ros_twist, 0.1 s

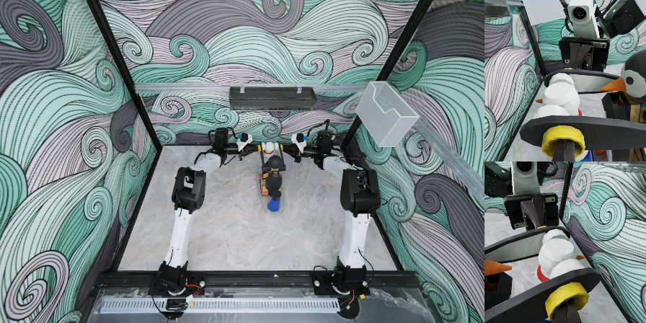R 532 -135 194, 31 94 -12, 94 -28 18, 0. L 530 -8 192, 13 -99 -10, -97 -11 -21, 0. Camera -138 68 869, 66 -1 -75, 0 -100 0

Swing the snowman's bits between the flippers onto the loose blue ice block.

right_twist: {linear: {x: 0.006, y: -0.019, z: 0.004}, angular: {x: 0.00, y: 0.00, z: 0.00}}
right_gripper: {position: 0.000}
left_twist: {linear: {x: -0.008, y: 0.013, z: 0.004}, angular: {x: 0.00, y: 0.00, z: 0.00}}
left_gripper: {position: 0.000}
